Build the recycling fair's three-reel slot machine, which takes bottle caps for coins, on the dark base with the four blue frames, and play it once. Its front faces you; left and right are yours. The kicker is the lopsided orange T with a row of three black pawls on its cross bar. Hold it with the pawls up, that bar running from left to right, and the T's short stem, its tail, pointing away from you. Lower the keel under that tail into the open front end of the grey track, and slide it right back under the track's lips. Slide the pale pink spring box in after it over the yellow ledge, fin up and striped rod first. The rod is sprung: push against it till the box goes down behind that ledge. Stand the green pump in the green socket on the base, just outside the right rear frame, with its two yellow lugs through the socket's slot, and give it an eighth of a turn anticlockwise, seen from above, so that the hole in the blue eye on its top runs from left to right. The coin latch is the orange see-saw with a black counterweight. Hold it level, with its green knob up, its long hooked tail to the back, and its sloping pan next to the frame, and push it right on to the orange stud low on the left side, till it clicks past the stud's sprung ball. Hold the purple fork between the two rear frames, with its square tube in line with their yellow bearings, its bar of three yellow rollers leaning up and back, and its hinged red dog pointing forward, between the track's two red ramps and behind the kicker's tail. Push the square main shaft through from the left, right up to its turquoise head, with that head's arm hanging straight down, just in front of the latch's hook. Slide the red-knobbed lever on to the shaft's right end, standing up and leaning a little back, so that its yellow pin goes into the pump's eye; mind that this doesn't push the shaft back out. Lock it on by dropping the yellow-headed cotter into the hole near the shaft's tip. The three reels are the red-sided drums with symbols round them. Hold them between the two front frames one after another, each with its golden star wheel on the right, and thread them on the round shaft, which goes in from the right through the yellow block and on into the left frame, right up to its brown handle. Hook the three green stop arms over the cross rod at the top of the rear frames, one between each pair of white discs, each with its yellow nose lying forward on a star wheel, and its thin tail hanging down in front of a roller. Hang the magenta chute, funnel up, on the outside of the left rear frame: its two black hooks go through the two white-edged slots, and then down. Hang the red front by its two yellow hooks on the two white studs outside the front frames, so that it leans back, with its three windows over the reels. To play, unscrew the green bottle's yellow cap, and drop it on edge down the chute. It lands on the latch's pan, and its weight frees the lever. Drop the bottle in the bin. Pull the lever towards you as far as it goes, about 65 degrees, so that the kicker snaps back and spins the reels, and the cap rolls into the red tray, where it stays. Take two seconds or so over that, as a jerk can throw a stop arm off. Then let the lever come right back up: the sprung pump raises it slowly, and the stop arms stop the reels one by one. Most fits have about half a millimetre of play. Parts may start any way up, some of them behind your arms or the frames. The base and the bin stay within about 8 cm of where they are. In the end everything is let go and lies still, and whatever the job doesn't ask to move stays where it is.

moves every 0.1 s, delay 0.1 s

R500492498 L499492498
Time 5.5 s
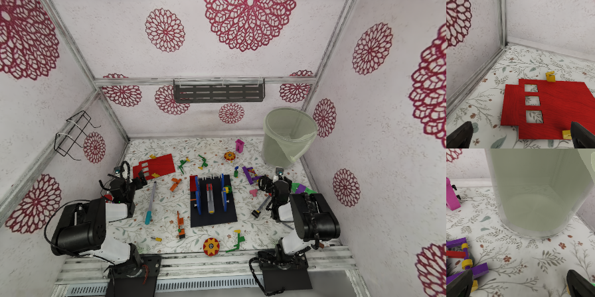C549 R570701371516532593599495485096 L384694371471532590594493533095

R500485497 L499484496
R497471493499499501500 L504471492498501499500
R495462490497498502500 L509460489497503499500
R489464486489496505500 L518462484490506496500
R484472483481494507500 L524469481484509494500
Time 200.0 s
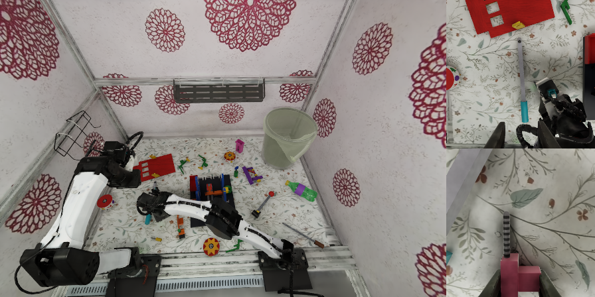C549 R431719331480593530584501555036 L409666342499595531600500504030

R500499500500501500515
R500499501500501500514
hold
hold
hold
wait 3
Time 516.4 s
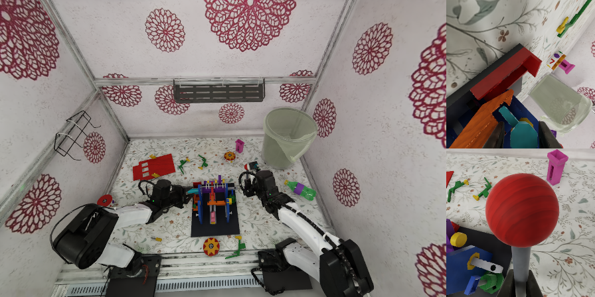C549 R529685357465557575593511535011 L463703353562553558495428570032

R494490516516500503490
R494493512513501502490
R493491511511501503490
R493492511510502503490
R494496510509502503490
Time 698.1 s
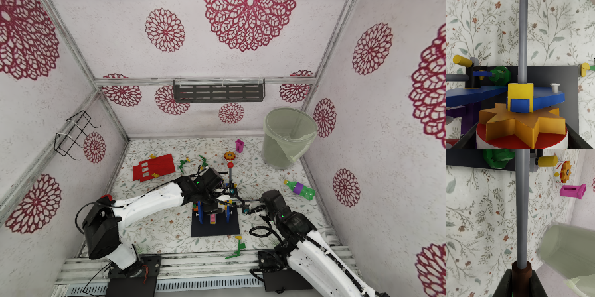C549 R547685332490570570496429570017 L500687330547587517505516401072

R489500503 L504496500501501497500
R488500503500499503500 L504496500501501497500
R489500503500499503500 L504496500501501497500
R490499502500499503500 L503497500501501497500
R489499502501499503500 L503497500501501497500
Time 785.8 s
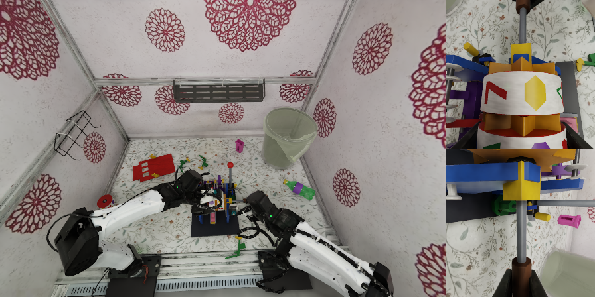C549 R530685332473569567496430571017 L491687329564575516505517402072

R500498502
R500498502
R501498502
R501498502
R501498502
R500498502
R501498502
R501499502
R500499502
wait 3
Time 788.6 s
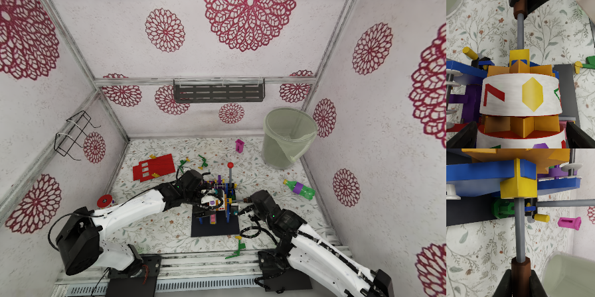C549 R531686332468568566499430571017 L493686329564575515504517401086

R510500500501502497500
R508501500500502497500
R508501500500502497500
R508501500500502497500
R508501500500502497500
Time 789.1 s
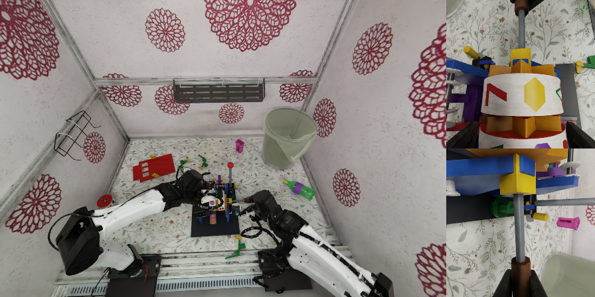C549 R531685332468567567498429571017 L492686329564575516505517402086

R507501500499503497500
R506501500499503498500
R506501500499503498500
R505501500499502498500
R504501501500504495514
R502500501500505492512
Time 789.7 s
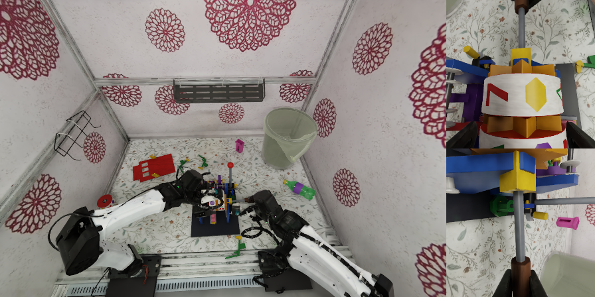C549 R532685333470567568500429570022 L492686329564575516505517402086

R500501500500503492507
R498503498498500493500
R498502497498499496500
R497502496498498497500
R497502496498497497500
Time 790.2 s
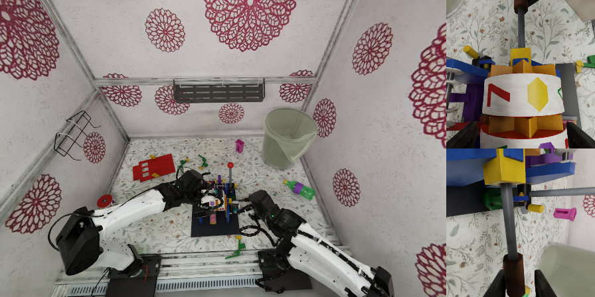C549 R533684334476567570500428569030 L492686329564575516505517402086

R498502497499497497500
R498502497499497497500
R498502497499497498500
R498502497499497498500
R498502497498497499500
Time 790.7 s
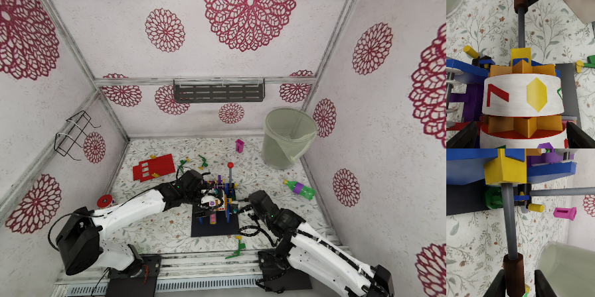C549 R533684333477567571499427569030 L492686329564575516505517402086

R498502497
R499503498
R499503498
R498503498
R498503497
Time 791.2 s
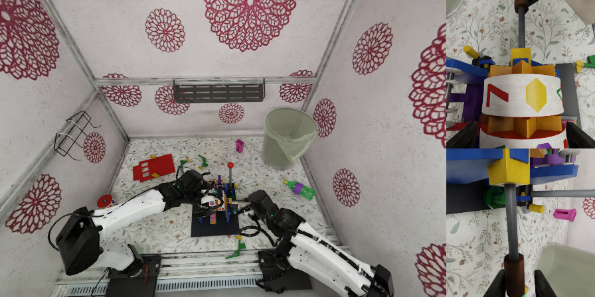C549 R533684333477568570497428569030 L492686329564575516505517402086

R499503498
R500503498
R500503499
R501502499
R501502499
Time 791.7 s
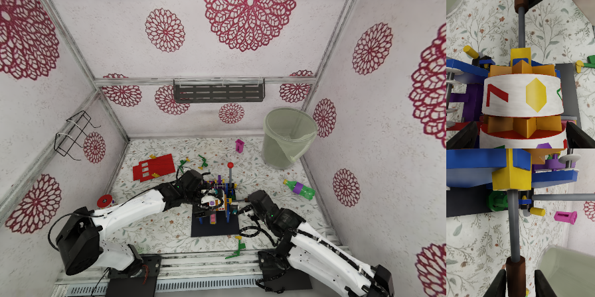C549 R532684333475568569497428570030 L492686329564575516505517402086

R502502499
R502502499
R502502499
R502503499
R501503499
R501503499
R501503499
R501503499
R501503500
R501502500500501499495
R501502500500501499495
R501502500500501499495
R502501501500501500495
R502501501500501500495
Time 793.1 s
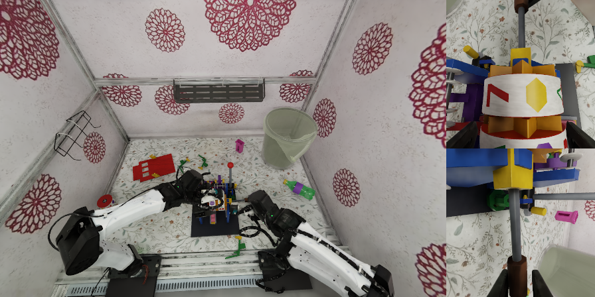C549 R532684333476569569497429570023 L492686329564575516505517402086

R501500501501501500495
R500499501501500500495
R500499501501500500495
R500498502501500500495
R499498501501500500495
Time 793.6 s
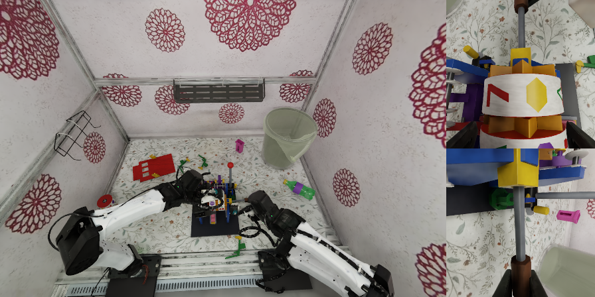C549 R532685332476569568497429571017 L492686329564575516505517402086

R499498501501500500495
R500498501501500500508
R500498502
R500498502
R500498501
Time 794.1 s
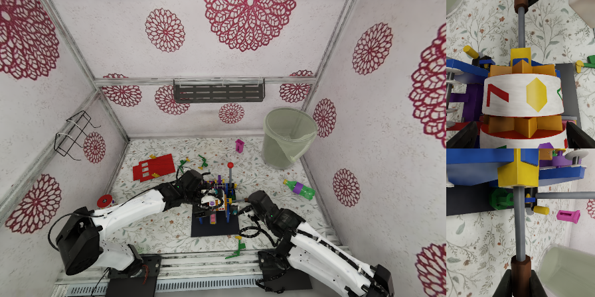C549 R532685332477569568496429570017 L492686329564575516505517402086

R500498501
R500498501
R500498502
R500498501
R499498501
R499498501
R500498502
R500498502
R500498501
R499498501
R499498501
R500498501
R500498501
R499498501
R499498501
R499498501
R499498501
R499498501
R499498501
R499498501
hold
R500499501
R502499501501501501500
R503501500500502500500
R504502499
R506503499500503499500
R507504499500504498500
R509506498499505498500
R511507498499506497500
R511507498499506498500
R511507498499506498500
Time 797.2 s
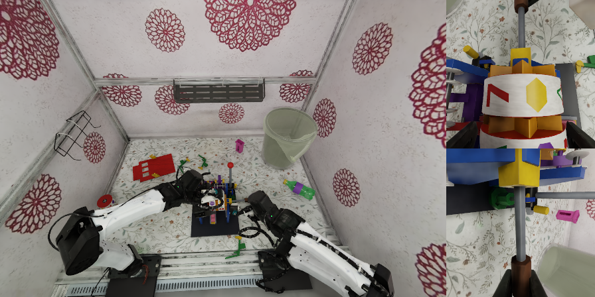C549 R532685332477569569496429570017 L492686329564575516505517402086

R511507498499506498500
R511507498499505498500
R511507498499505498500
R511507499499505498500
R510509499498505497500
R510508499498505497500
R509507499499504497500
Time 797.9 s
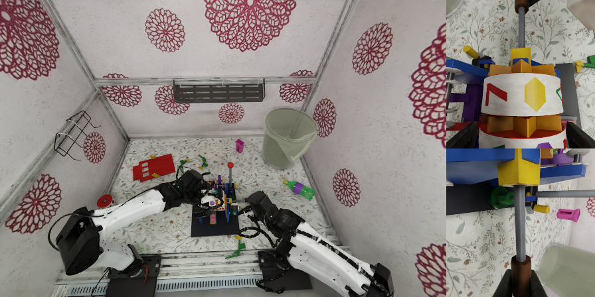C549 R533685332478569569497429570017 L492686329564575516505517402086

R508505498499503497500
R507505498499502497500
R504504498
R502503498
R501503498
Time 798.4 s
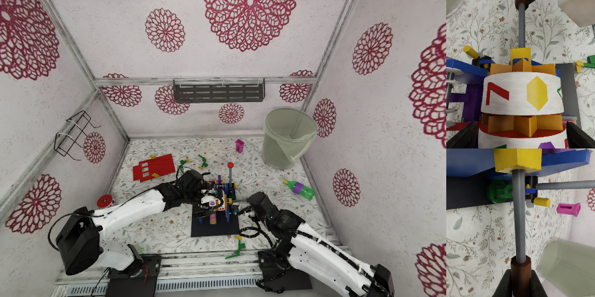C549 R535686332481569570499428570017 L492686329564575516505517402086

R500503498
R500503498
R500503498
R500503498
R500503498
R500503498
R500503498
R500502498
R500502498
R500502498
R500502499
R500502499 L497497500
R499502499 L495495500
R499501499 L489488498
R499501499 L484480497500499500500
R499501499 L476468496
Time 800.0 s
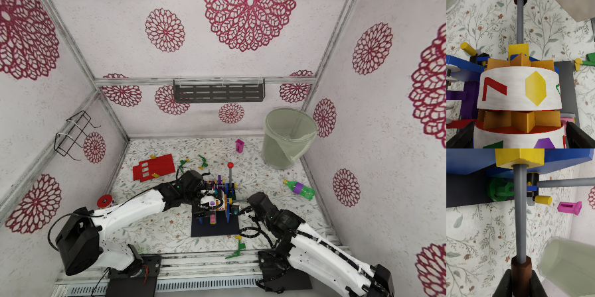C549 R535686332482569570499428570017 L491686328562577515505516401086

R499501499 L472460496502499499500
R499501499 L465463500504497503500
R498501499 L459472502504494507500
R498501499 L453482504504492512500
R498501499 L464491504504494511500
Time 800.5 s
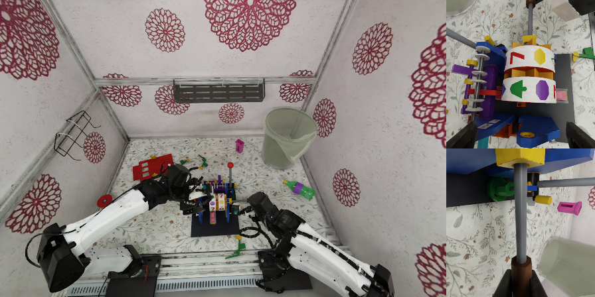C549 R535686332482569570498428570017 L480675329560577521509519402086

R499501499 L462493506504493512500
R499501499 L458494507505492513500
L450491510506490515500
R498501499 L461490508506493511500
L461491507505494512505
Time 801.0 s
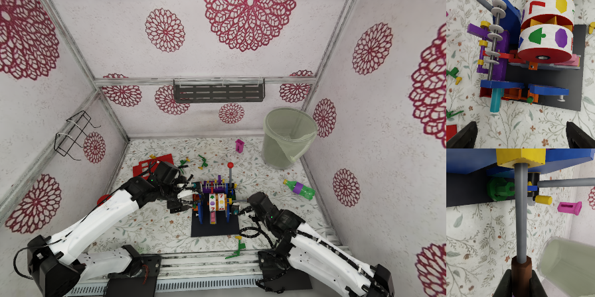C549 R535686332482569570498428570017 L465673331546584528516524404086

L457495507504493514505
L450495509504492516500
L461494506504494512500
L460495505503494513500
L457497506502494514500
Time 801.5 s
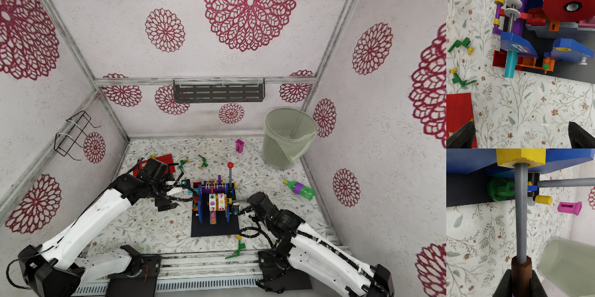C549 R535686332482569570498428570017 L451673333531589534520529406090

L450498508501493516500
L461497505501495513500
L461499504500496514500
L458502504499496515500
L450503507498494517500
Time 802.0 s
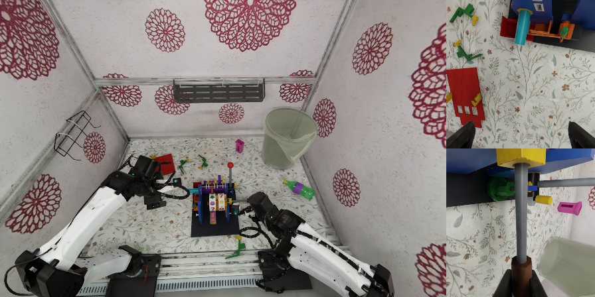C549 R535686332482569570498429570017 L437673336516592535523531408090

L462502505498496514500
L462502504497496514500
L459503504497496515500
L451504506496495516500
L462503503496496513500
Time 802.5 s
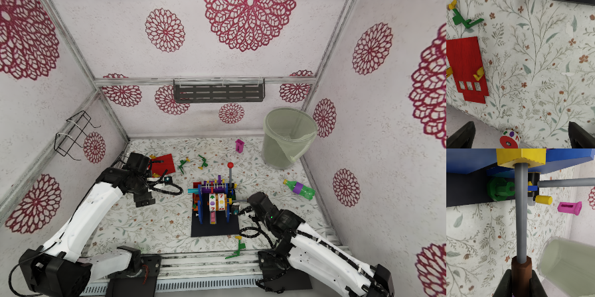C549 R535686332482569570498429570017 L420676338497595532525531408090

L462503503495497513500
L459503503494497514500
L451504505493496516500
L462503503494497513500
L463504502493498513500
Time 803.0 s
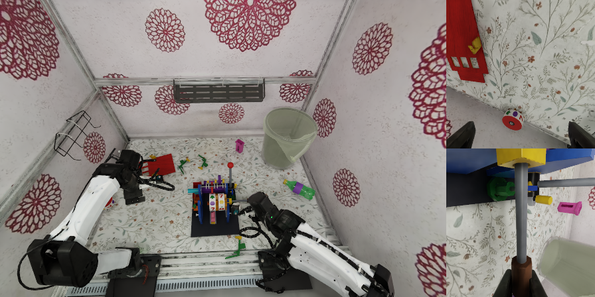C549 R535686332482569570498429570017 L405680340483596524526528408090

L460504503492498513500
L452506505491496514500
L462504503493497512500
L463505503493498512500
L461506504492498512500
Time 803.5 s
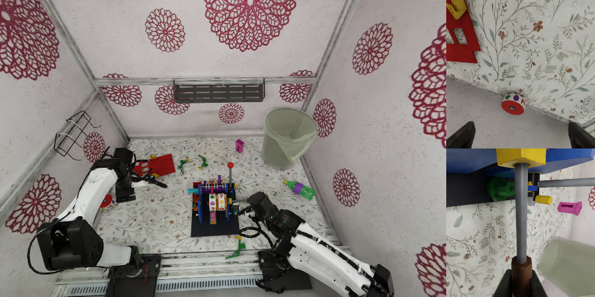C549 R535686332482569570498429570017 L394683341473595514527521406090

L453509506490497513500
L463506505492498511500
L464507504492498510500
L462508504491498510500
L454512505489497511500
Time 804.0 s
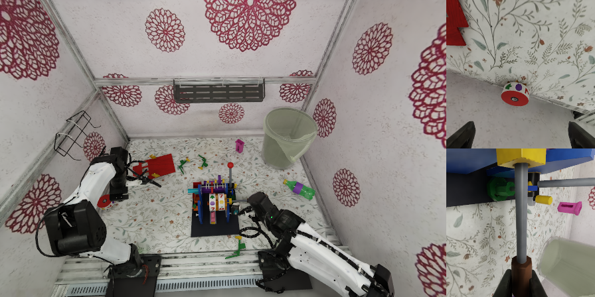C549 R535686332482569570498429570017 L381688343464593503529514405090

L465509502491498510500
L466509501490499509500
L465509502490499509500
L469507501491498508500
L472508498491498507500
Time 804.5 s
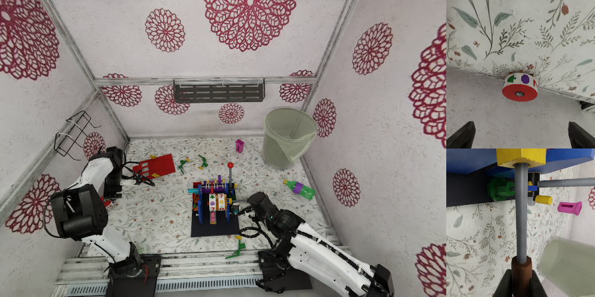C549 R535686332482569570498429570017 L369695346458590492531506405090

L477505497492499506500
L477508497494499506500
L479512494494499505500
L482513492495500504500
L486514491495500503500
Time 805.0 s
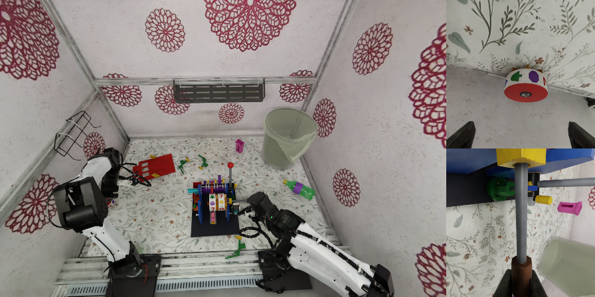C549 R535686332482569570498429570017 L361699347454588488532504405090

L488515489494500503500
L490514488494500502500
L491513488494500502500
L491512488494500502500
L491512488494500502500
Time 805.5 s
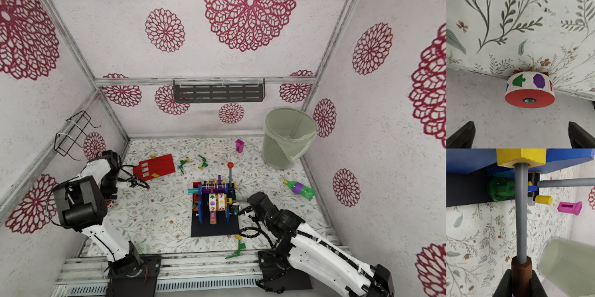C549 R535686332482569570498429570017 L359703347454588488532504405090

L492512487494500502500
L494509487494499502500
L495506488494499502500
L496505488494499502500
L496504488494499502500
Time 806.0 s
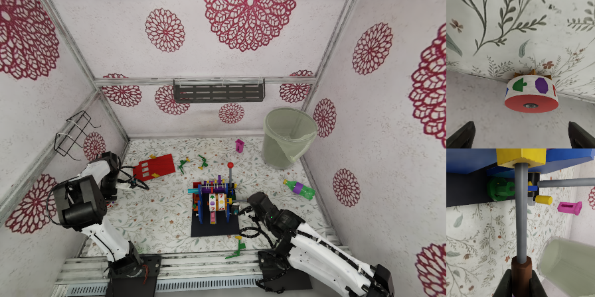C549 R535686332482569570498429570017 L357705347454588488531504405090

L496504488494499502500
L497504488495499501500
L498503490496500501500
L500501493497500500500
L501499497
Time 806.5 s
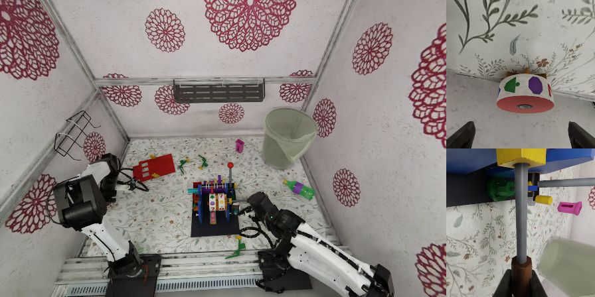C549 R535686332482569570498429570017 L356706344452587485532501405090

hold
hold
hold
L500499502
L500499502
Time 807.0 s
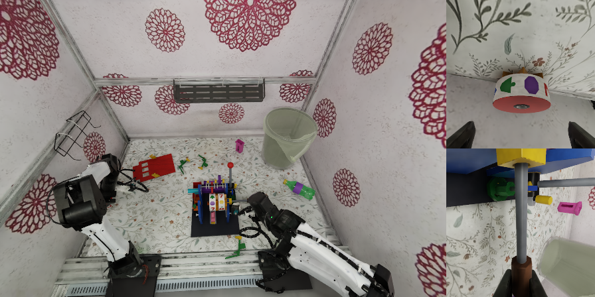C549 R535686332482569570498429570017 L356706344452586484532500405090

L500499502
L500499502
L500499502
L500499502
L500499502
L500499502
L500499502
L500499502
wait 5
L498505499
L496510498
L493517496499500500500
L491523495
